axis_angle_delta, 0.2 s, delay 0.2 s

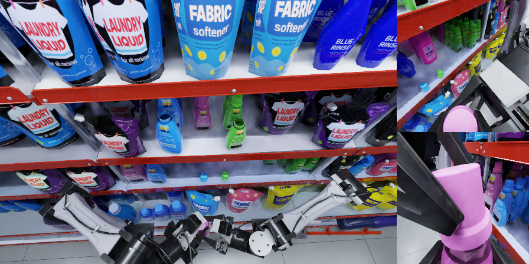R -20 1 240, 34 94 -9, 94 -34 1, 50. L -26 5 306, 57 -69 -45, -76 -64 1, 31. Camera -136 -3 969, 54 1 -84, -3 -100 -3

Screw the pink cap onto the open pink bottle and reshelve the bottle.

right position: 0.1 0.0 0.2; rotation: 0.85 0.41 0.32 0.6; gripper: 0.8
left position: 0.5 -0.7 -0.6; rotation: 0.70 0.71 -0.07 11.9; gripper: 2.7
